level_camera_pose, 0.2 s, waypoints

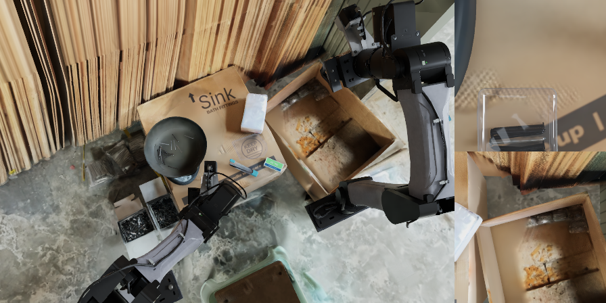R 255 727 389, -21 86 45, 91 1 42, 92. L -48 1025 148, 0 87 49, 100 1 -3, 68. Camera 1243, 0 97 25, 100 0 0
R564682347479586545591501542092 L488756287500587549600501497068

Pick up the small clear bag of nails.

L487758289501588548600501496067
